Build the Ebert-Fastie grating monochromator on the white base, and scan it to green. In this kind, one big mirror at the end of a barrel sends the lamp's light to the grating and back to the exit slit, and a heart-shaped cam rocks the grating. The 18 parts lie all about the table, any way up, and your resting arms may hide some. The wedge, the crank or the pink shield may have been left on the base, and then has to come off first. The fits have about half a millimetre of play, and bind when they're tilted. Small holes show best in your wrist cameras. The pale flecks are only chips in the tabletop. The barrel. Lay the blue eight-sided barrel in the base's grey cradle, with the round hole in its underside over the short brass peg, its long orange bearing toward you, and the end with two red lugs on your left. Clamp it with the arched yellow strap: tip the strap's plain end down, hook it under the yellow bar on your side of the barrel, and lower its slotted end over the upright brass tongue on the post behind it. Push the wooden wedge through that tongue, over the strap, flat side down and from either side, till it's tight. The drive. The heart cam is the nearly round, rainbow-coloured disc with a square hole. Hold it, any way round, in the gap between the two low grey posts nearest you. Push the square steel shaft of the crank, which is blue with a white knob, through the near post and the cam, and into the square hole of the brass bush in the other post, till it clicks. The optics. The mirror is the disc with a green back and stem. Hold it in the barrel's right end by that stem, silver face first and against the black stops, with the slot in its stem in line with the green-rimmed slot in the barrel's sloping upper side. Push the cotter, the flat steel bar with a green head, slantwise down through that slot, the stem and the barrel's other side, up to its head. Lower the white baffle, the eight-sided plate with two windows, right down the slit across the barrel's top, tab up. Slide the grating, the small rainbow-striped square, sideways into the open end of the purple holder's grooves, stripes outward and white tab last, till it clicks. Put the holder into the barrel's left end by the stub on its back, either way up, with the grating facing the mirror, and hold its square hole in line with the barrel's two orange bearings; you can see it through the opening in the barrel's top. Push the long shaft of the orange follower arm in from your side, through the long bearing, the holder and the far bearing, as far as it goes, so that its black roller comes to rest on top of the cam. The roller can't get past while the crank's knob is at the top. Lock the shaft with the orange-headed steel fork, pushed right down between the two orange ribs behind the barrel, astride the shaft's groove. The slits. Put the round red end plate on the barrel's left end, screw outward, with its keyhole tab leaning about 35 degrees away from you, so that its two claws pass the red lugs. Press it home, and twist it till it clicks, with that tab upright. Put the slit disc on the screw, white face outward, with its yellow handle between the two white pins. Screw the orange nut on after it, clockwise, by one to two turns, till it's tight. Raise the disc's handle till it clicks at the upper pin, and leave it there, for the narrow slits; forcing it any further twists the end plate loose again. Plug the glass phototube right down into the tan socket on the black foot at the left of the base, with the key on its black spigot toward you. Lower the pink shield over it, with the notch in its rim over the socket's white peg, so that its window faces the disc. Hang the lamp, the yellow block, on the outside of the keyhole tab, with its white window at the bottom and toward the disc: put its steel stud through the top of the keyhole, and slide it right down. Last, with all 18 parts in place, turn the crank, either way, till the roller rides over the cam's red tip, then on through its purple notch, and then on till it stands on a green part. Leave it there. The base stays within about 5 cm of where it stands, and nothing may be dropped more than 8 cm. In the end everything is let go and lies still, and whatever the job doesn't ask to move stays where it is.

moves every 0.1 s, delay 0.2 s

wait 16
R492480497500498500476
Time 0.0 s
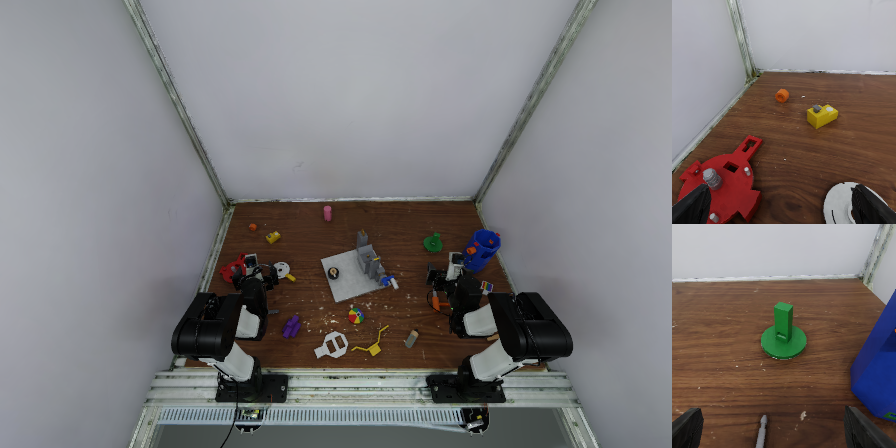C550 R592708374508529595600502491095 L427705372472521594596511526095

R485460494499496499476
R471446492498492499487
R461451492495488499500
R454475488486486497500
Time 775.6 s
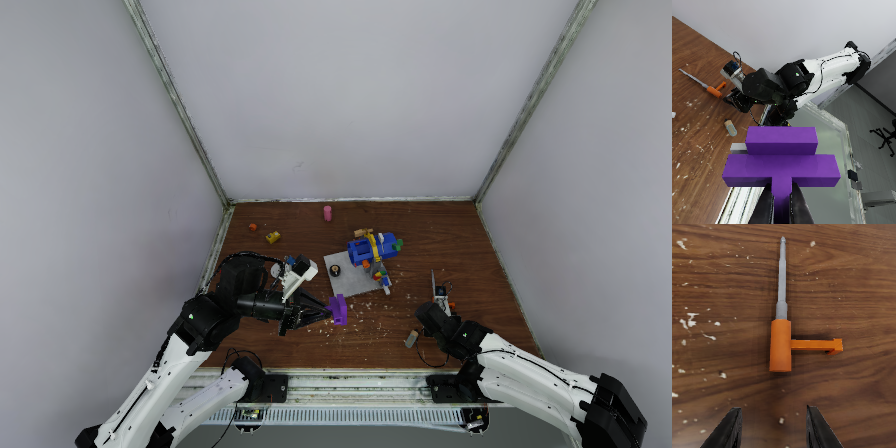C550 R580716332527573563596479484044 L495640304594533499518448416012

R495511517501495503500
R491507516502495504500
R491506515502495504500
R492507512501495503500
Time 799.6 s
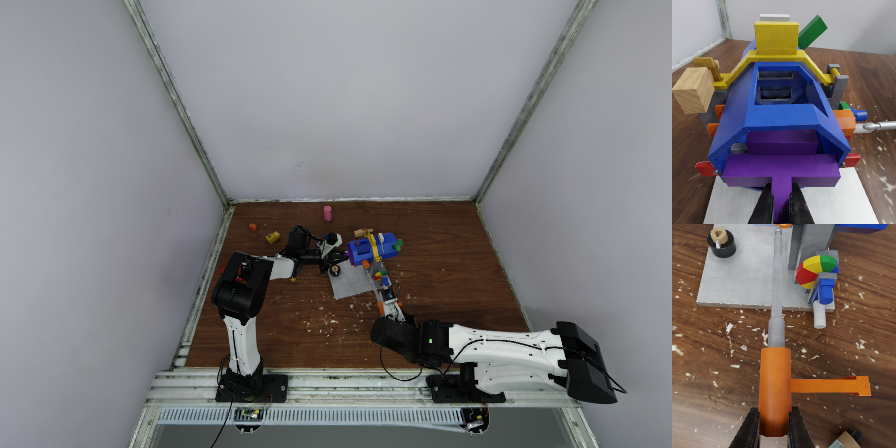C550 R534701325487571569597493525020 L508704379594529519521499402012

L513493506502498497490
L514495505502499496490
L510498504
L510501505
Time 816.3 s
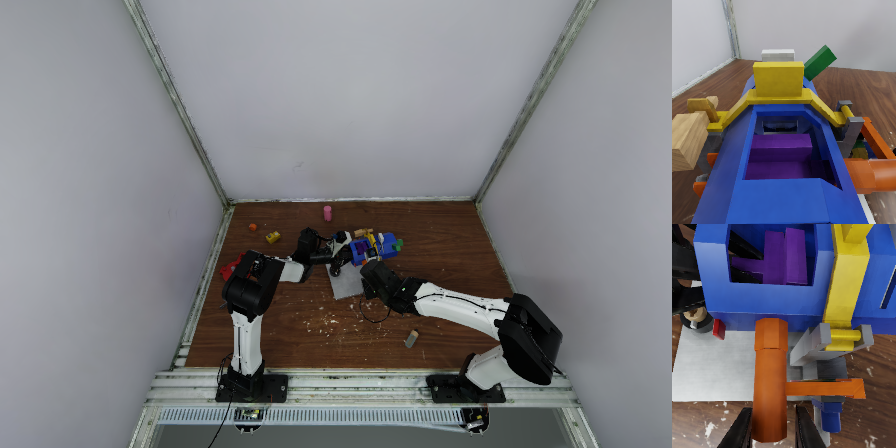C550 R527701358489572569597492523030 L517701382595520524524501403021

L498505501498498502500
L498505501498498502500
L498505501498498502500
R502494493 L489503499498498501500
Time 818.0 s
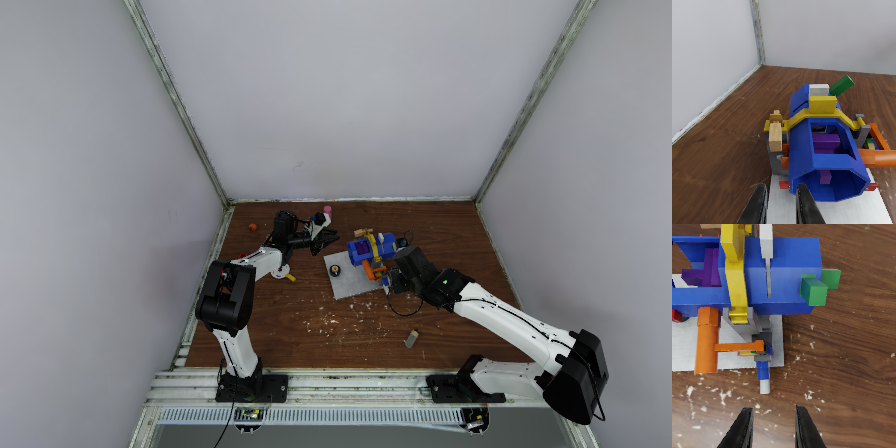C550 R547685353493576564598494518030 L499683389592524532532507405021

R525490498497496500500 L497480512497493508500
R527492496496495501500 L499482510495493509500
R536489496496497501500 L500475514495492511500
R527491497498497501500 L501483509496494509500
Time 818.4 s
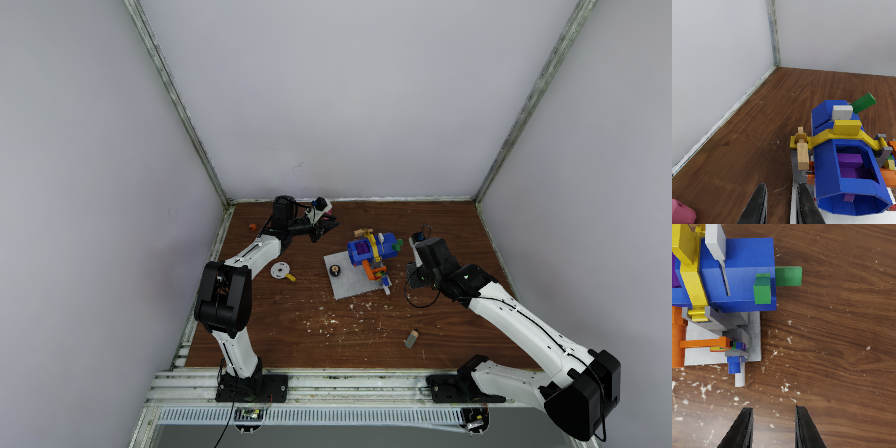C550 R558682354493578562599496516030 L499673396588527539537510408021

R523490493499495501500 L504490504493494512500
R525490490499494502500 L505499500489494515500
R533488489499496503500 L508492501489494517500
R524491492500496502500 L505501501490495514500
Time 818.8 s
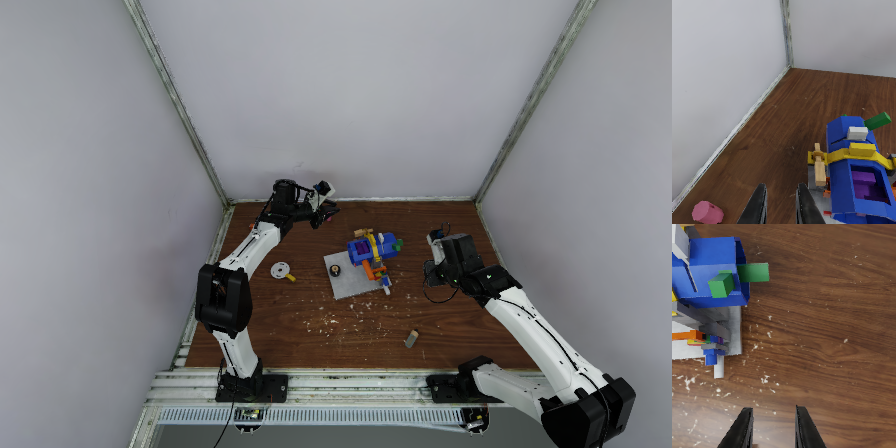C550 R569678353493579561599498515030 L500660400584532544541515410021

R519490488501494502500 L503525496486497516500
R520489485503493502500 L503545492482498518500
R528486482504495503500 L507548491481500519500
R519490486503495502500 L505539491485500515500
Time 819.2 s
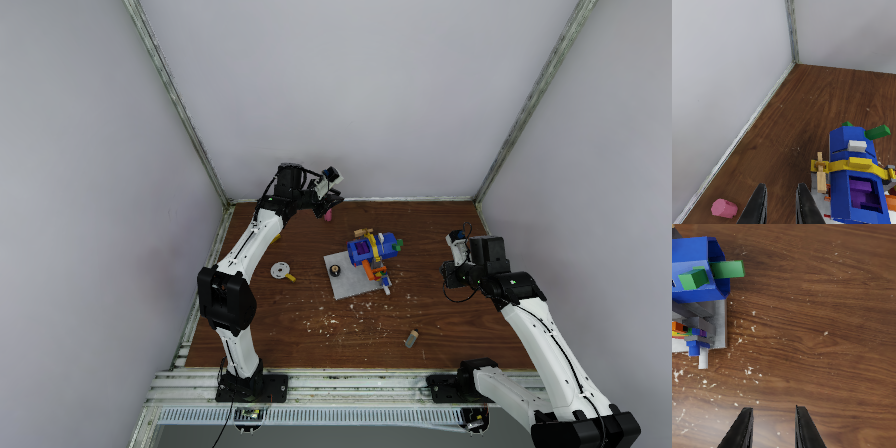C550 R580675349492578563599500513030 L503651400579541546542518411021

R513496486505493501500 L504544489485501514500
R513498485508493500500 L504554488485502514500
R520500483511495500500 L507560489484504515500
R511502488508495500500 L508564490485504513500
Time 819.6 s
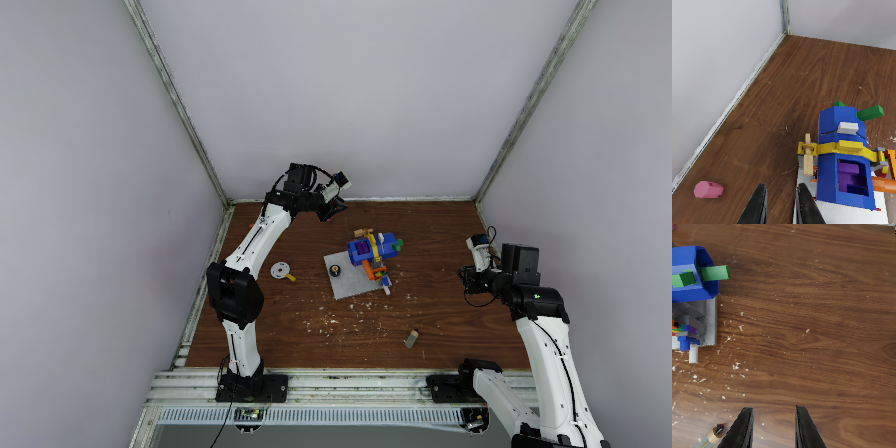C550 R589670344492573568599500511030 L505658398574555540540512409021

R498502497504492500500 L505558491488503511500
R491504504500491501500 L502550492490502508500
R493506504499493502500 L502547492491501507500
R495506504499495502500 L502540494493501506500
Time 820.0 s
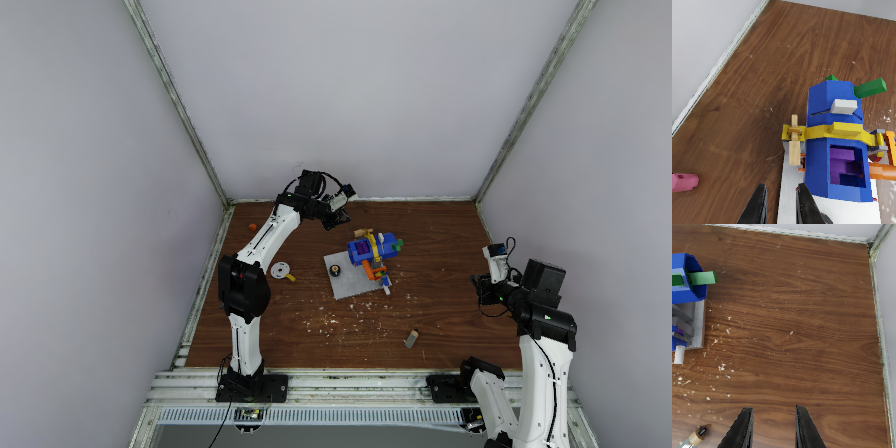C550 R595669339495566575600497509030 L508671396570565531536506407021

R496506503499496502500 L505536498494501505500
R497506503499497502500 L507531500496501504500
R497506503499497502500 L508529502496500504500
R498506503498497502500 L508528501496500504500
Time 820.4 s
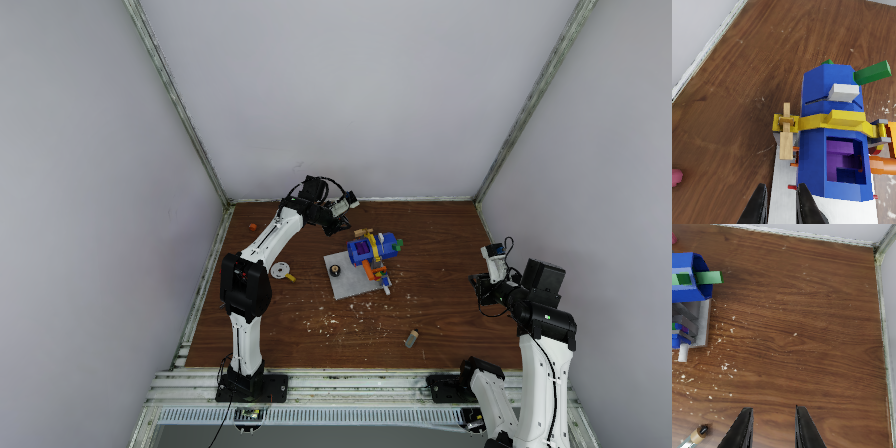C550 R594669340493566575599497512029 L508677395568568528535503406021

R498506503499497502500 L507528501496500504500
R498506503499497502500 L507527501496500503500
R498506503498497502500 L506526502496499503500
R498506503498498502500 L505524501496499503500
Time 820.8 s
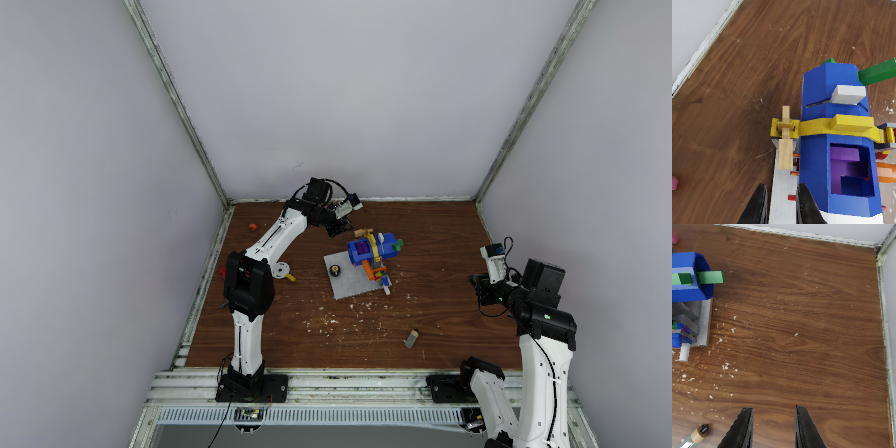C550 R594669340492566575599497513029 L511680395568568527534504406021

R498506503498498502500 L503524499496499503500
R498506503 L501522499495499503500
R499506503 L501522498495499503500
R499506503 L500522497495499503500
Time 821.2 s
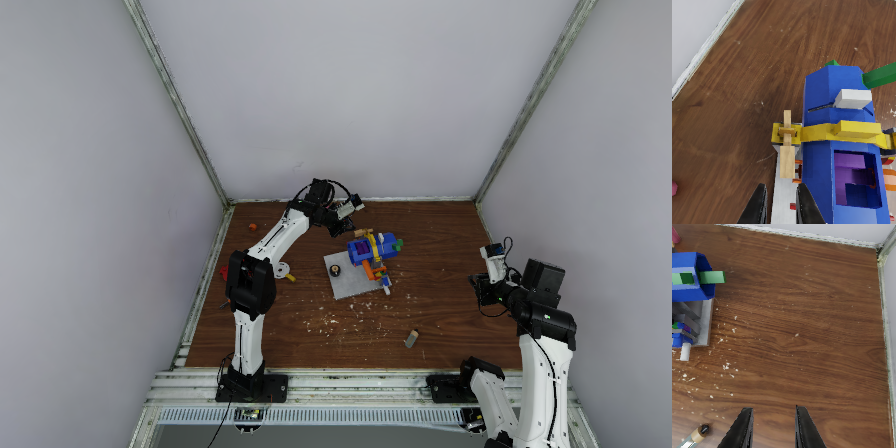C550 R594669340492566575599497513029 L512681396568568528534505406021

R499506503 L500522498495499503500
R499506503 L500522497495499503500
R499505503 L500521497495499503500
R499504502 L500522497494499504500
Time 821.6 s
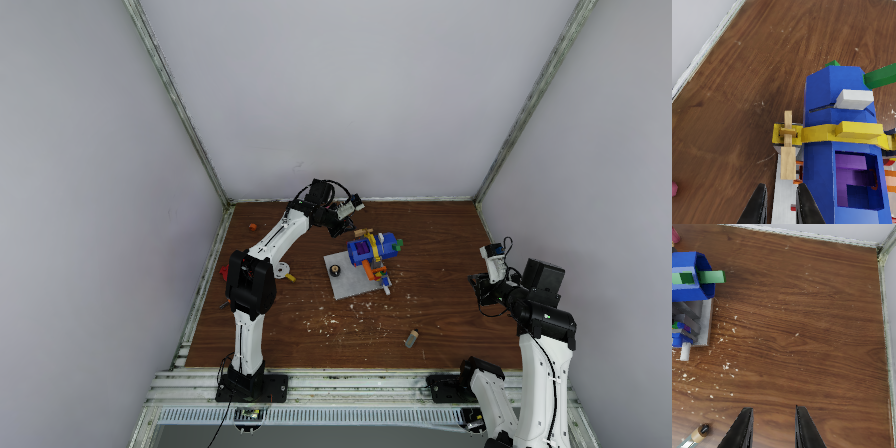C550 R594669340491566574599498513029 L512681396568567528534505406021

L500521497494499504500
L500521497494499504500
L500521496494500503500
L500520496495500503500
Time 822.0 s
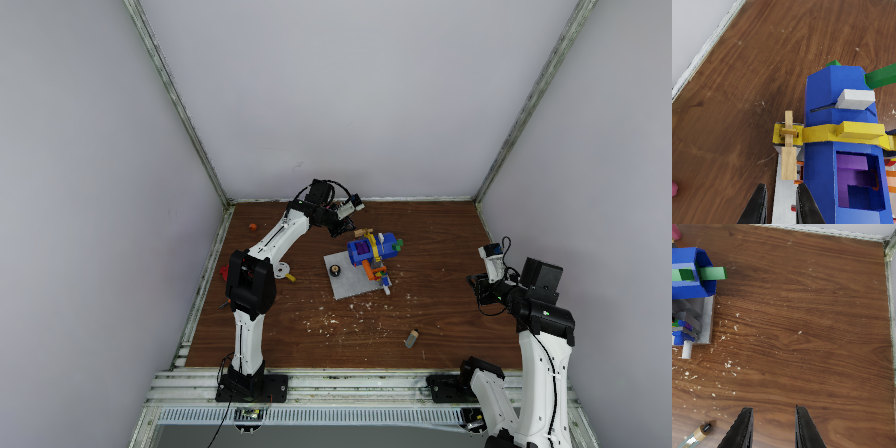C550 R593670340490567573599499514029 L512681396568567528534505406021

L500519496495500503500
L500519496495500503500
L500519496495500503500
L500519496495500503500
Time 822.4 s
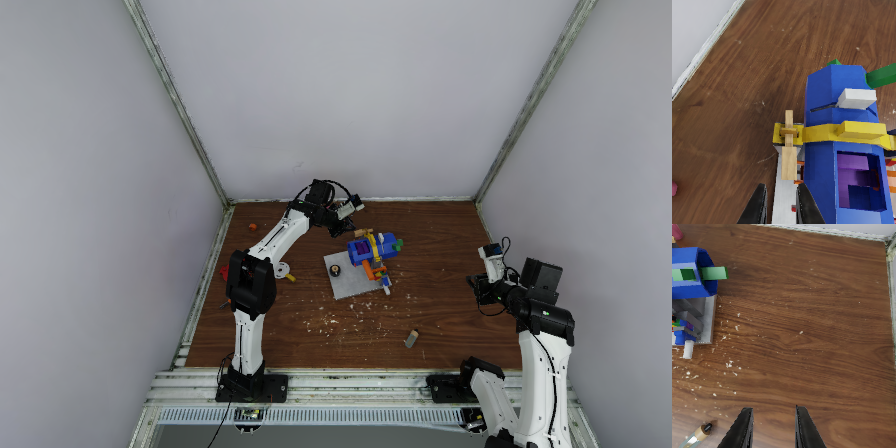C550 R593671340489567573599500515029 L512682397568568528534505406021

L500519496495500503500
L500519496495500503500
L499516496495500503500
L499511497496499502500
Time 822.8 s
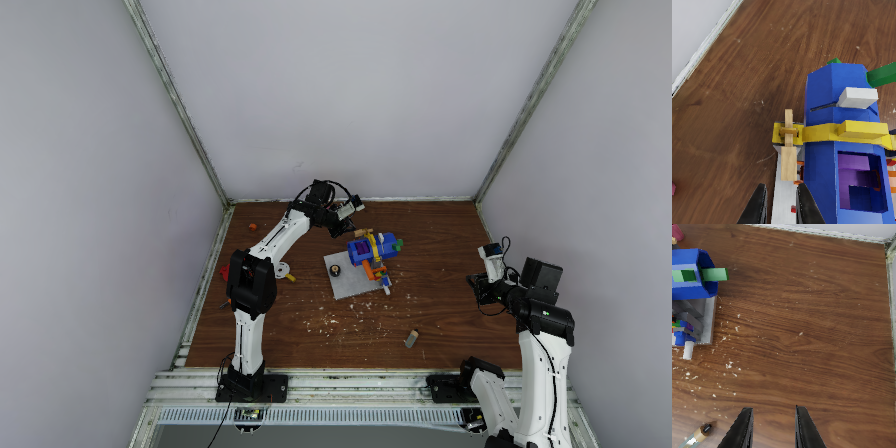C550 R593670340489567574599499515029 L513683396568568528534504406021

L498506497498499502500
L499504498
L499504497
L499503498
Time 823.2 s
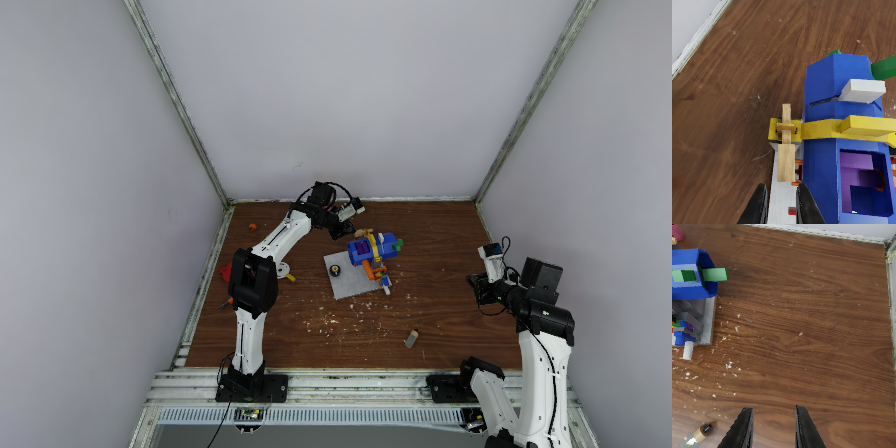C550 R593670340489567574599499515029 L513685396567570526534503406021

L498503498
L498502498
L498502498
L498502498
L498502498
L499502498
L499501498
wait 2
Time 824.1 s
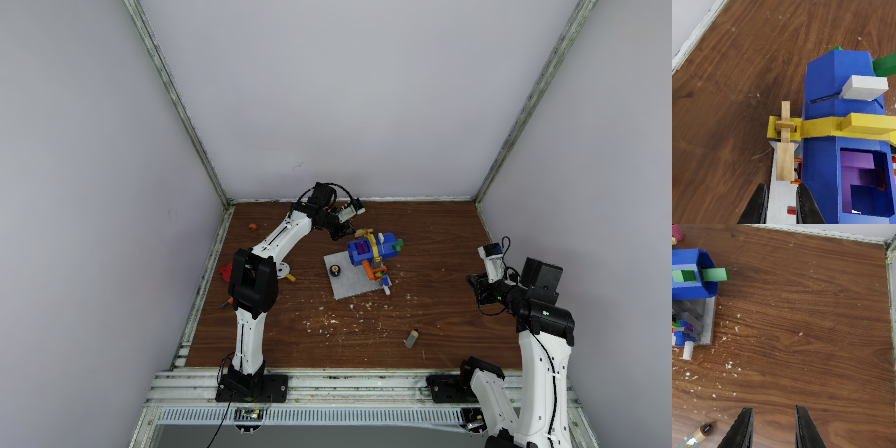C550 R593670340489567574599499515029 L512686396566570526534503406021

L502503499
L505505500
L507507501499501499500
L509508503
L509509505
L510508506
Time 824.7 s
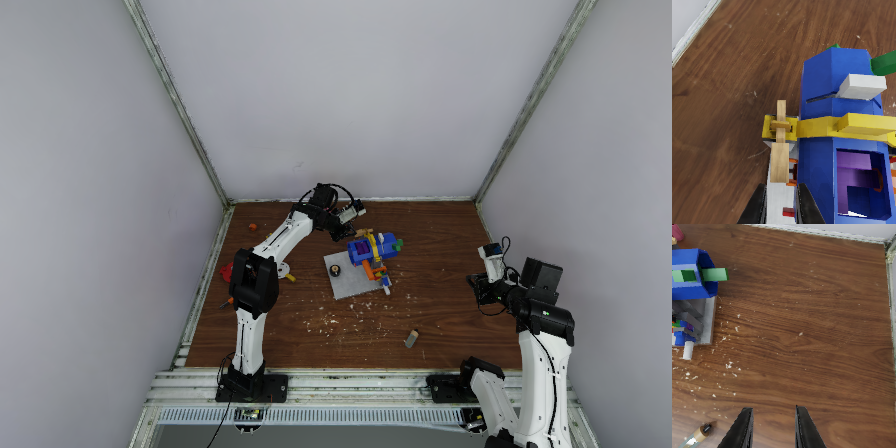C550 R593670340489567574599499515029 L513687395566571525534501406021

L511505507
L511503507
L510502507
L510502507
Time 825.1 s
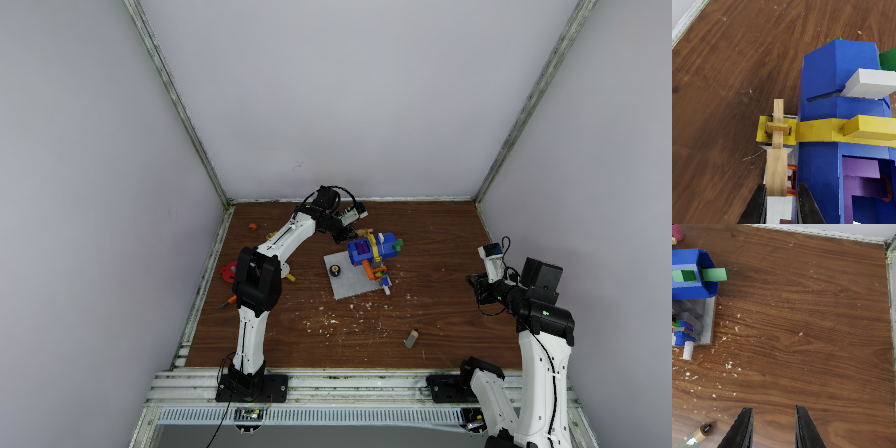C550 R593670340489567574599499515029 L515691395565572524534500406021

L511503507
L510502507
L509499506
L507497506
